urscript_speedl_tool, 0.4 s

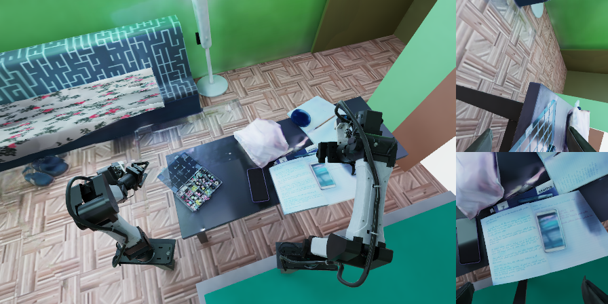R 342 683 410, 0 88 47, 100 0 -1, 92. L -379 951 496, 39 47 79, 31 -88 37, 62. Camera 993, -1 85 52, 100 1 0

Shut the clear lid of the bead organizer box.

speedl(in_tool([0.000, 0.000, 0.000, 0.00, 0.00, 0.00]), a=5) # right
rq_move(0) # right
speedl(in_tool([-0.006, -0.026, 0.009, -0.30, 0.02, -0.05]), a=5) # left
rq_move(79) # left
